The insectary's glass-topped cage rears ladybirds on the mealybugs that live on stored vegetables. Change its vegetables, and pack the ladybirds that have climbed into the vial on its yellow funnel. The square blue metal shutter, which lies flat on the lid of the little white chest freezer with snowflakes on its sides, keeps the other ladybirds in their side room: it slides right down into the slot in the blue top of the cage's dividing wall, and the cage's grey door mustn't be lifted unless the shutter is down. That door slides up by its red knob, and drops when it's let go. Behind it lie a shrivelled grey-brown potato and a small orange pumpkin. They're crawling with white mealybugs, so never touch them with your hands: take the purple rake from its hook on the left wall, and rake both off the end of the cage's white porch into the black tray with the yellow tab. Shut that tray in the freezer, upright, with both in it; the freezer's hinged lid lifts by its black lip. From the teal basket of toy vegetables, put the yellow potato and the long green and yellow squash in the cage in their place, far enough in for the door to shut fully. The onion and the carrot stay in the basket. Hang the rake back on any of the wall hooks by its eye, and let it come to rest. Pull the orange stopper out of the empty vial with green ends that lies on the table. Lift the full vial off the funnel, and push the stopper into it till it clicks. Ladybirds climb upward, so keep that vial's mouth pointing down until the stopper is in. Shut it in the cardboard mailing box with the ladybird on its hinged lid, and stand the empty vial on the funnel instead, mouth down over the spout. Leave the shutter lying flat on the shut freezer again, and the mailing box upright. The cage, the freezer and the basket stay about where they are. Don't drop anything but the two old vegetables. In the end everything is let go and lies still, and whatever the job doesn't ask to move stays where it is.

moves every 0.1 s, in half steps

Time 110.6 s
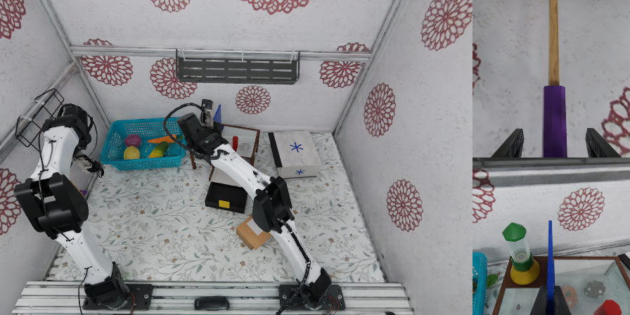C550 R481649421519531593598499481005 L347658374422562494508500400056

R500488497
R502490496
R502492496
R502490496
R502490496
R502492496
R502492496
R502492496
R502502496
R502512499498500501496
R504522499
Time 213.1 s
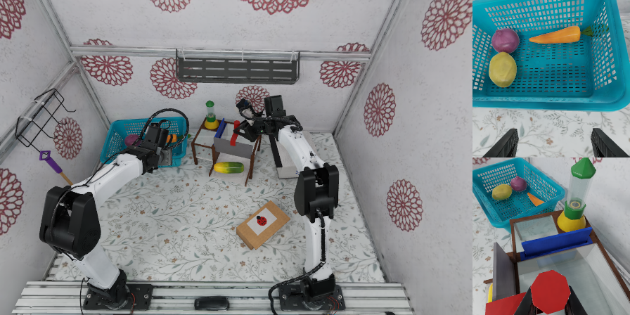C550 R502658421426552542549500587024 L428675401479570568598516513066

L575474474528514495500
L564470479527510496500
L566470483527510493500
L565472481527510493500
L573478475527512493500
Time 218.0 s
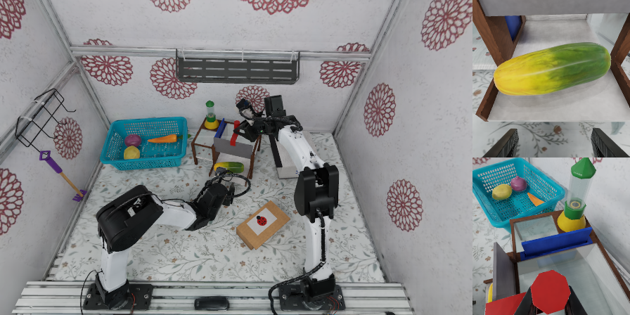C550 R502658421426552542549500587024 L492698385524540588596501473066

L505484504506500498500
L505484504505500497500
L505484504505500497500
L505484504506500498500
L505484504505500497500
L505484504505500497500
L505484504505500497500
L505484504506500498500
L505484504505500497500
L505484504
L504486502
L504484502
L504484502
L504486502
L504484502
L504484502
L504486502
L504486502
L504486502
L504486502
L504486502
L504486502
L504488502
L501490502
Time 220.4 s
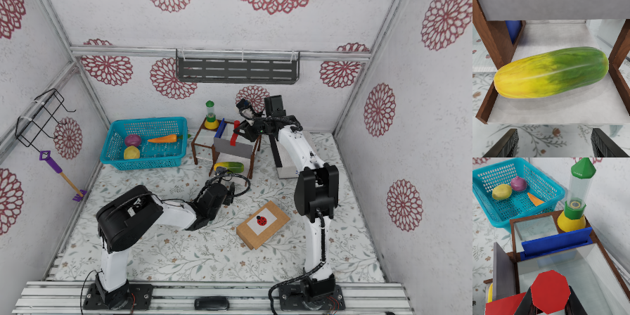C550 R502658421426552542549500587024 L493697385525539589596500473066

L501492502
L503492500
L502490516504502499500
L499488530506504501500
L502488548507506500500
L509492557509508499500
L520498557509510499500
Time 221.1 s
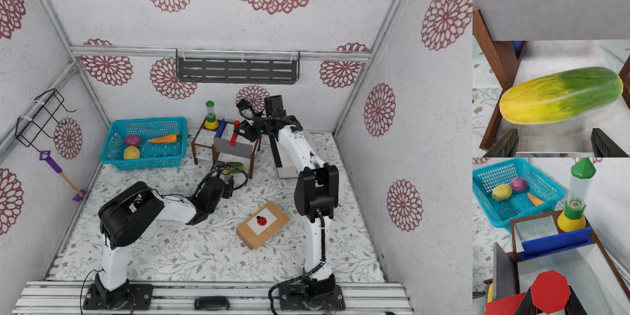C550 R502658421426552542549500587024 L492695393526535590596500473065

L528500554509512499500
L534496552509512499500
L535492553510510498500
L532490553510508498500
L531492547508508497500
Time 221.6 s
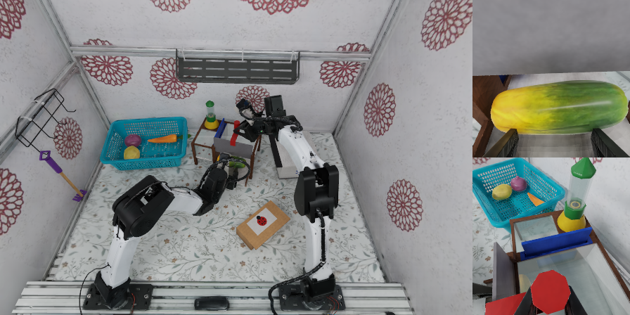C550 R502658421426552542549500587024 L497695403529530591595501469065

L523494535506506498500
L519496531504506499500
L517500527
L516500526504504499500
L512502521
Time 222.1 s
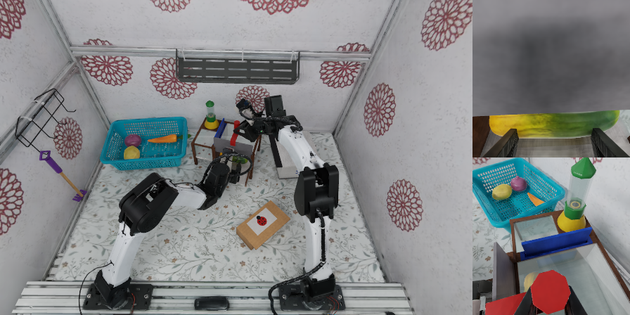C550 R502658421426552542549500587024 L500694409531526591595500468065

L510506515
L510502515
L511500519
L509502520503502500500
L506508515
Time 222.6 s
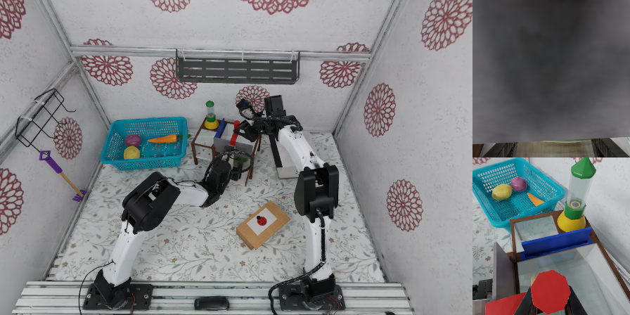C550 R502658421426552542549500587024 L501693412531524592595500468065

L503514508
L502510503
L504504502
L504502502
L502502503
L502502503
L504502502
L504502502
L504502502
L504502502
L502502503
L502502503
L502502503
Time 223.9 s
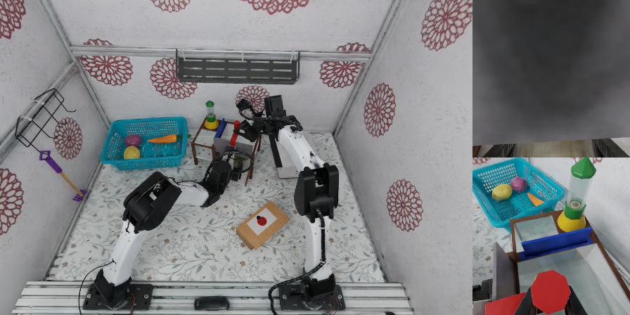C550 R502658421426552542549500587024 L502694413531525592595501468065

L502504503
L492500474497502500500
L484498446493502500500
L484498446493500500500
L481470438494500499500
L483464427491500501500
L478466427491500501500
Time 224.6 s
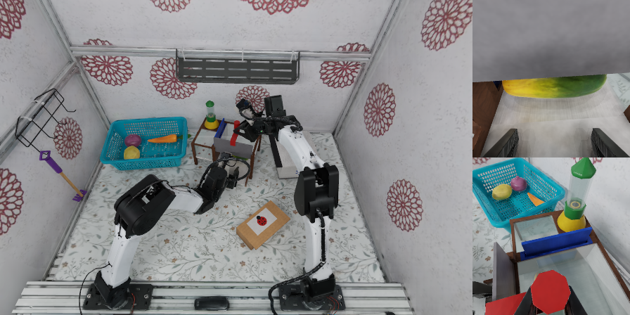C550 R502658421426552542549500587024 L497695402531531590594502466065

L472442422487498502500
L464430415482496503500
L441438434479490505522
L423448461480484507522
L408474484478478511512
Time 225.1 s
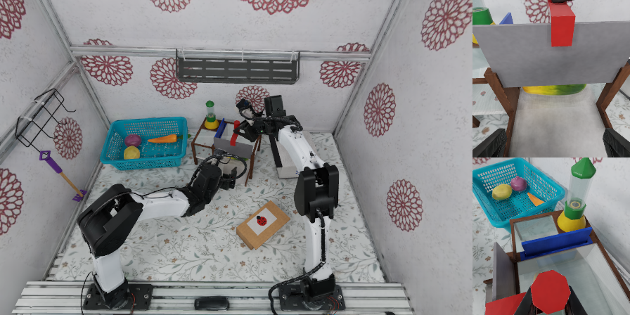C550 R502658421426552542549500587024 L491679392530535589595500468086

L395502501474476516500
L391506508475474517500
L396494515479474515500
L425486509487480509500
L429476511489482505500
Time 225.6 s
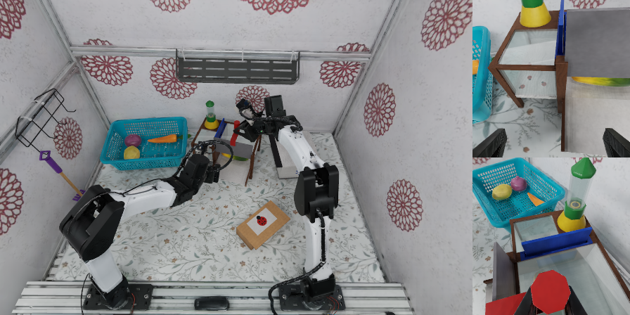C550 R502658421426552542549500587024 L474680396514548587598505481087

L424476510489482505500
L409474517487478506500
L429474511491482504500
L433476508488484504500
L429482506486482505500
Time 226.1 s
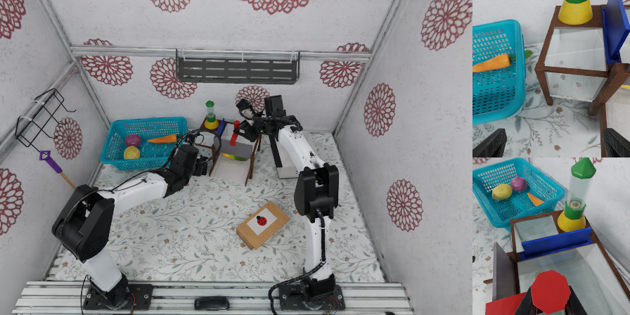C550 R502658421426552542549500587024 L460678401503554584599509492087

L416480513483480504500
L431482507488484504500
L433488506485484503500
L432494504483484504500
L418494512482480505500
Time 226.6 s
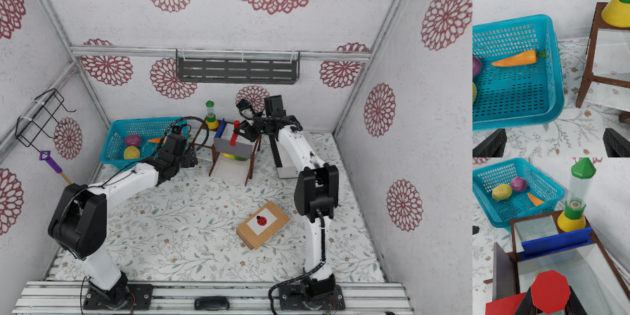C550 R502658421426552542549500587024 L446674405492559581599511502087

L431500507485484503500
L432512504481484504500
L432520504477484506500
L422516511476482505500
L433512506481484504500
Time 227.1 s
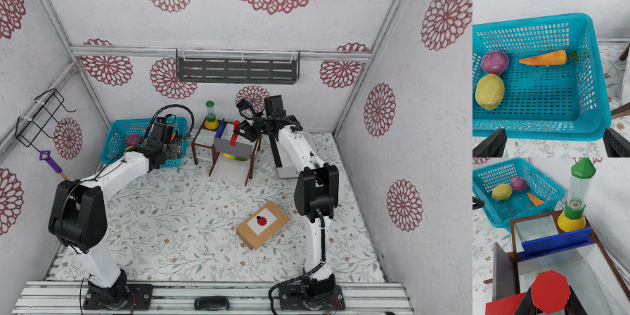C550 R502658421426552542549500587024 L431672411481564575598513514087

L433514503479484505500
L433516503478484503500
L421516509476480505500
L434516500478484503500
L433518498478484503500
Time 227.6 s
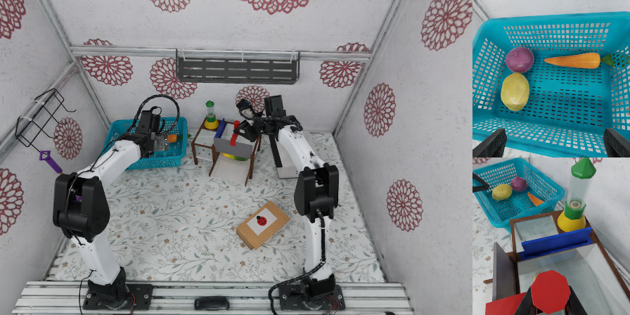C550 R502658421426552542549500587024 L417672415472569567596516524087

L432518497477484502500
L420518505475480503500
L434518497477484502500
L435522495477484502500
L434524493476482500500
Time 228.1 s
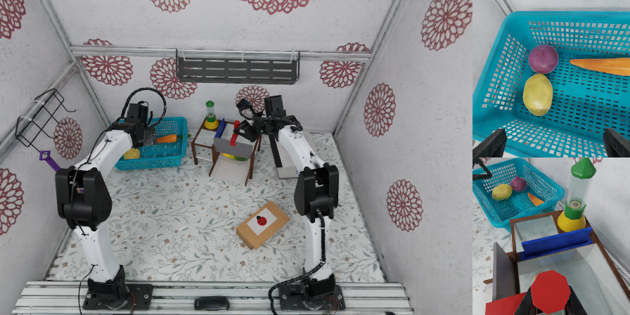C550 R502658421426552542549500587024 L403672420465573558593519532087

L423520503476480500500
L416524503474478498500
L423526495474480498500
L441528490474482498500
L463526482477488499500
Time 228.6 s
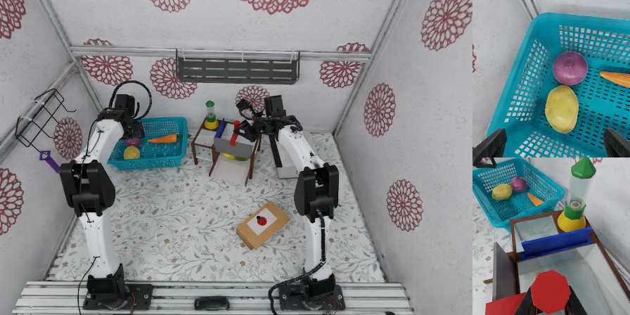C550 R502658421426552542549500587024 L388673425459577549589521541087

L477530482482490498500
L482534481483492500500
L482532485487492499500
L482530488487492499500
L484526487490492500500
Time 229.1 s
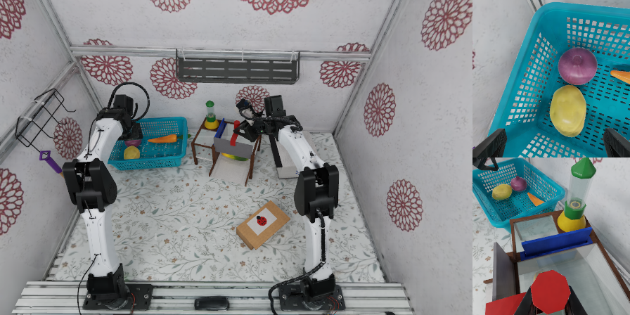C550 R502658421426552542549500587024 L385677426458579544588523542087

L488524489492492499500
L494526487493494500500
L496528491493496500500
L497528492494496499500
L498528490493496500500
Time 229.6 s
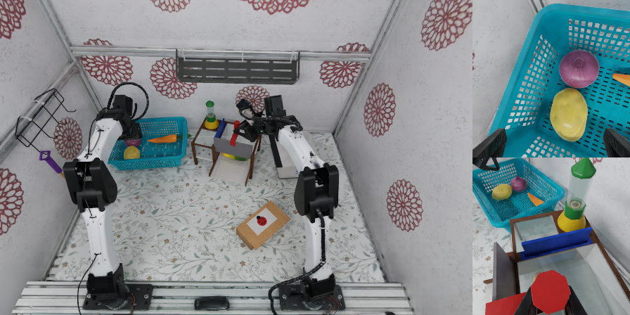C550 R502658421426552542549500587024 L384677427458579545588522543087

L498530487492496499500
L497528485490496500500
L497528485490496500500
L498528484490496500500
L498526484490496500500
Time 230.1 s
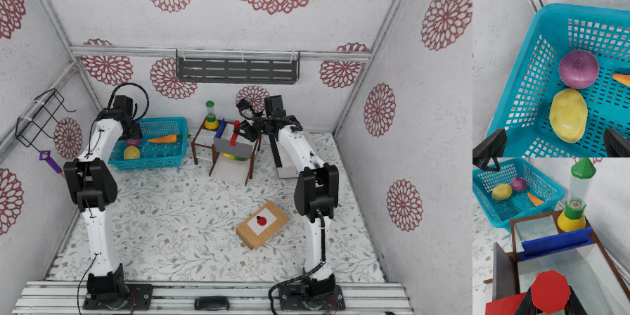C550 R502658421426552542549500587024 L384678427458579544588522543087

L498524484490496500500
L498524484490496500500
L498524484490496500500
L498524484492496499500
L498522484492496499500
L498522484492496499500
L497518485493496500500
L497518485493496500500
L497518485493496500500
L497518485493496500500
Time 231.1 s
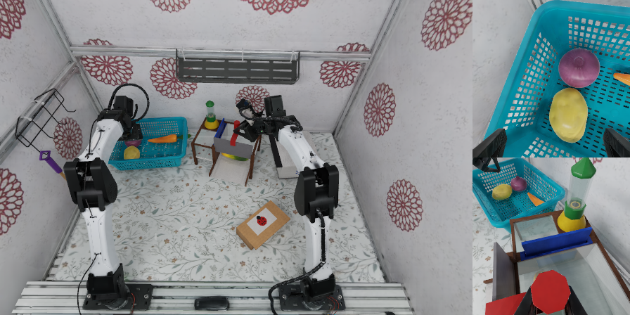C550 R502658421426552542549500587024 L384679427458580544587522543087

L497518485493496500500
L498514487493496500500
L498508490496498501500
L497504492
L497504495
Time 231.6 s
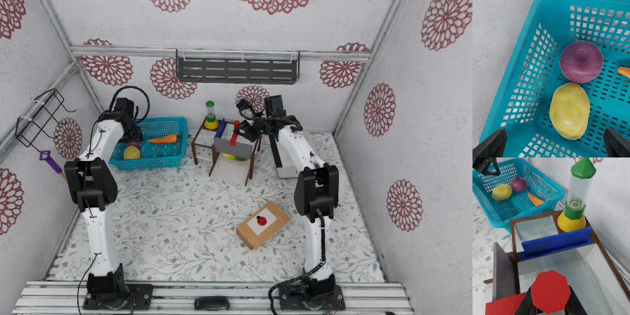C550 R502658421426552542549500587024 L385681425458581541587523543087

L498498497
L498496497
L496496498
L496496498
L497494500
L497496500
L497496500
L497494500
L497496500
L500512510497500510500
L502530520494504519500
L503556522489504520500
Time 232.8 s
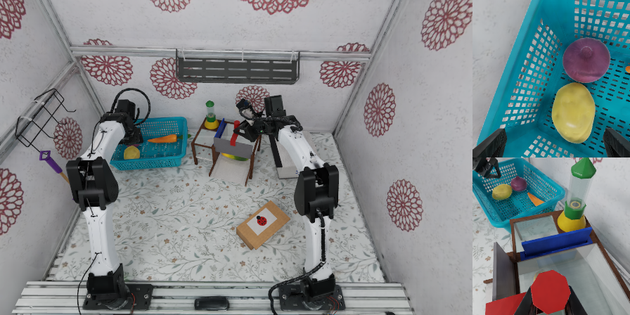C550 R502658421426552542549500587024 L383686426455581538586527544087

L502570520490506517500
L507564520494506512500
L503556518499504508500
L500554517499504506500
L500556514499504506500
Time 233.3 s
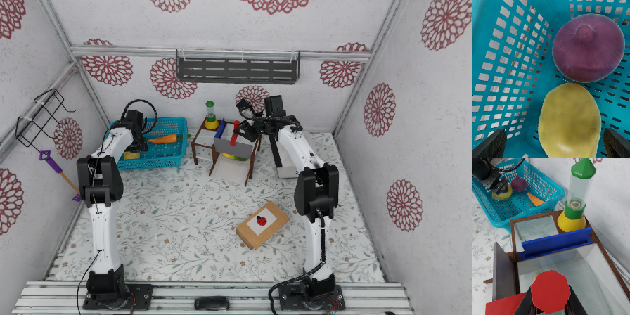C550 R502658421426552542549500587024 L383700428452581534585533541087

L498550511
L494542509
L491530509500502503500
L493524510
L496516508500502503463
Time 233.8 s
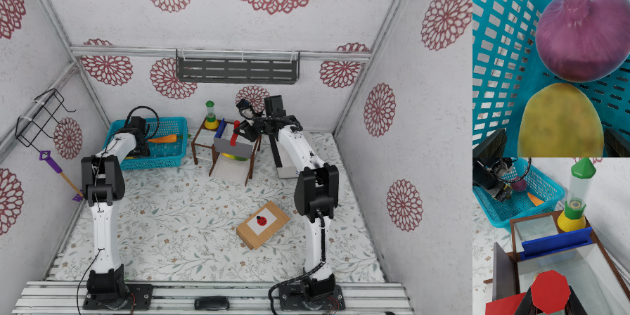C550 R502658421426552542549500587024 L383708428452581534585534540078

L496508508500502503463
L496500505500502503479
L496498505501502502486
L496498505501502502486
L496498505501504502486
L497464502502502503490
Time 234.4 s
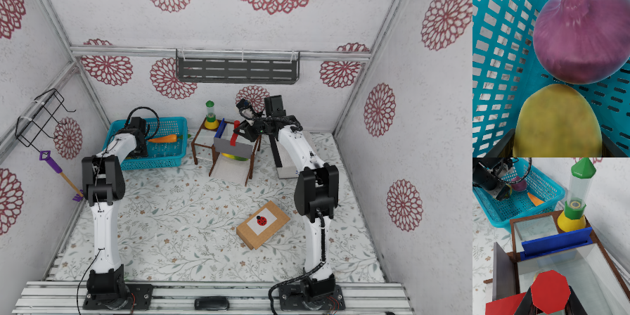C550 R502658421426552542549500587024 L383709429452581534585534540064

L499430498505502504490
L499398496505502504490
L501368492508502504490
L500338490512502504490
L500356493513502505490
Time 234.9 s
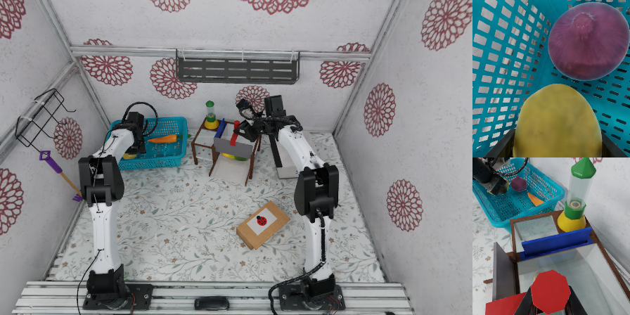C550 R502658421426552542549500587024 L383699427452581534585534540064

L502356489512502504490
L502362482508502504490
L503356473505502504490
L519348465508506504490
L532346455508508504490
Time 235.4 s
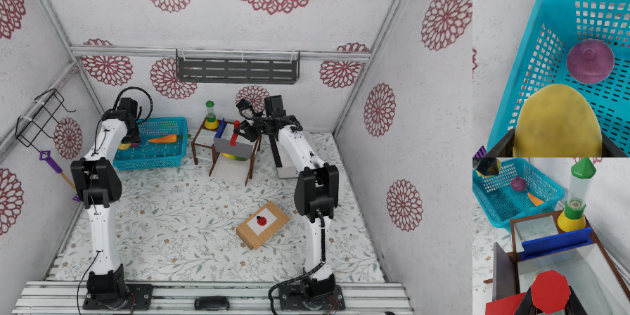C550 R502658421426552542549500587024 L383680425452580537585533541064

L556382451508512501490
L580418458510516500490
L596456462510520500490
L573470478510516500490
L568470489516514498490
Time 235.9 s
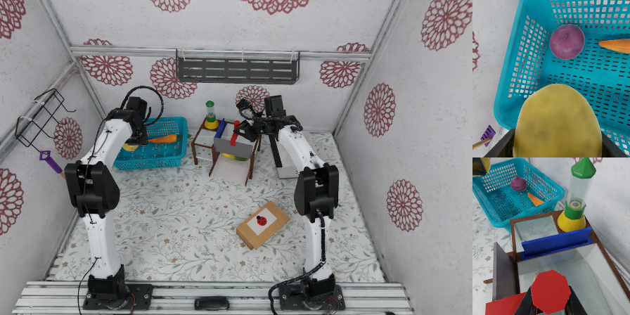C550 R502658421426552542549500587024 L397674417455580540589534531064

L571464489519512496490
L581462480519514496490
L568452489521512495490
L574452490522514497490
L574456487521514495490
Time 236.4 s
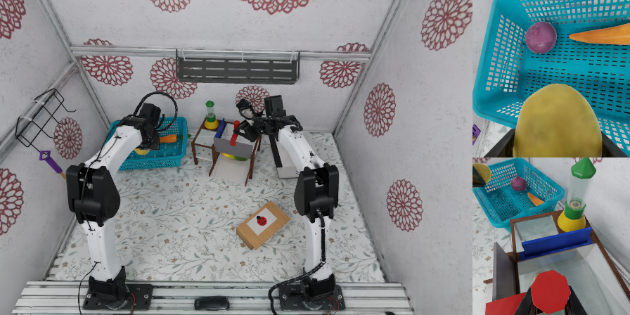C550 R502658421426552542549500587024 L410675413460579547592532525064

L583464478519516496490
L566462485518512495490
L571460486518512495490
L573460485518512495490
L583466478518514495490
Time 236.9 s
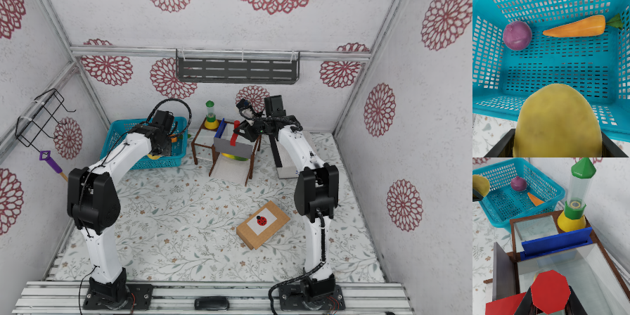C550 R502658421426552542549500587024 L424676409466578552594530517064

L564464484517512496490
L567462484518512495490
L569462483518512495490
L579464476518512495490
L563462482517510496490
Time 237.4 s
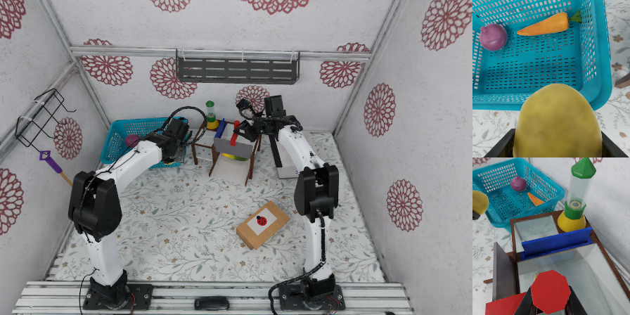C550 R502658421426552542549500587024 L439678404473577558596528508064

L569462483518512495490
L568464482518512495490
L576466476518512495490
L562462483517510496490
L568464482515510494490
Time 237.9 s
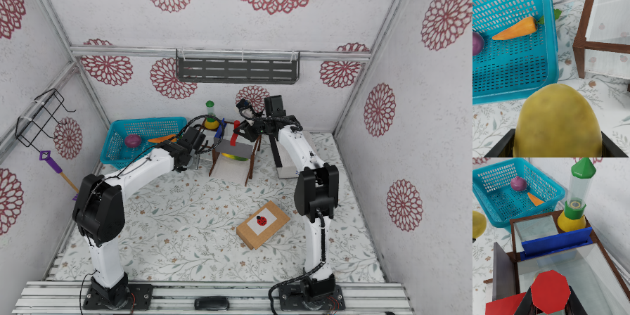C550 R502658421426552542549500587024 L453679399480575562596527499064

L568466482517510493490
L577472477517512493490
L561472482514510495490
L567470480515512494490
L569472483515510494490
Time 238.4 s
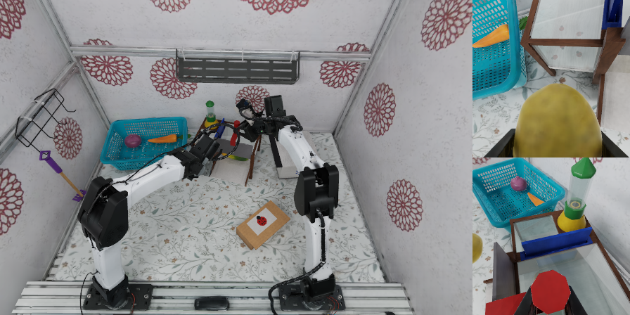C550 R502658421426552542549500587024 L466679395487573567596525492064

L579476481514512492490
L563478485513510494490
L570480485513512494490
L574482487513512494490
L582484484513512494490
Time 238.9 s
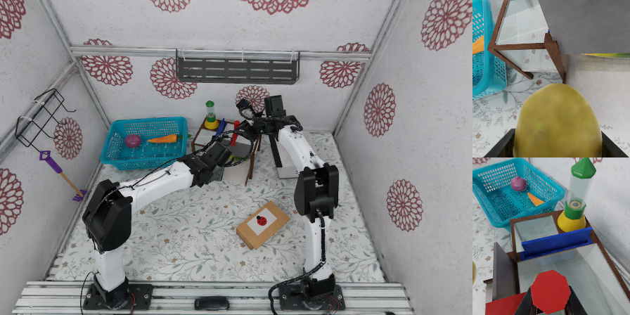C550 R502658421426552542549500587024 L479678390494571571596523485064

L584494490511512495490
L581496497511510495490
L565494505511506495490
L546498514511502495490
L533496519508500494490
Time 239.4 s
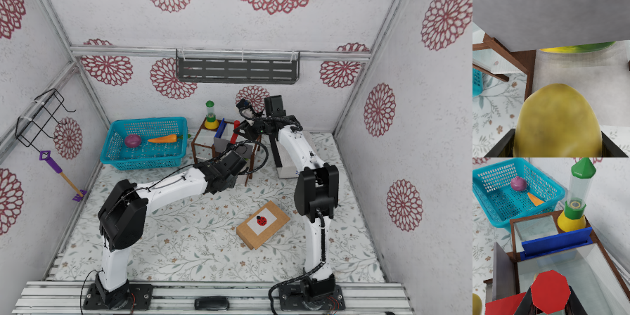C550 R502658421426552542549500587024 L490684388499570571595524479064

L527494520508500494490
L525490519508500494490
L523488515508500494490
L523488515508500494490
L522488517508500494490
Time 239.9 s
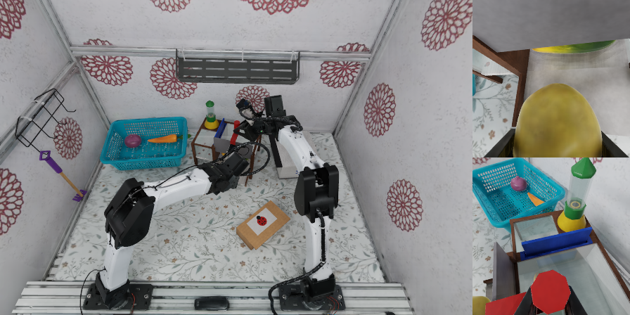C550 R502658421426552542549500587024 L492687390499570571595524479064

L522490517507500495490
L520488515507500495490
L520484511507500495490
L516480508507500495490
L516476508508500494490
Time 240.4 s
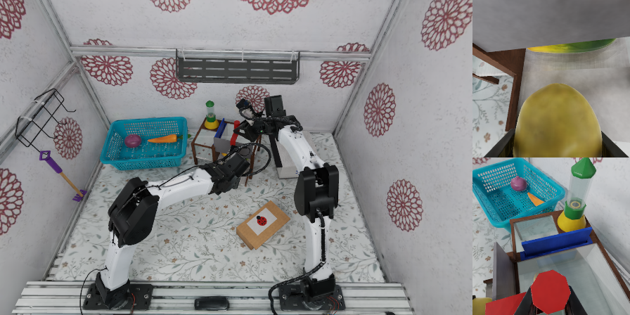C550 R502658421426552542549500587024 L493689391498570571595524479064

L516476508508500494490
L516476508508500494490
L513478508507500495490
L513478508507500495490
L510480507507500495490
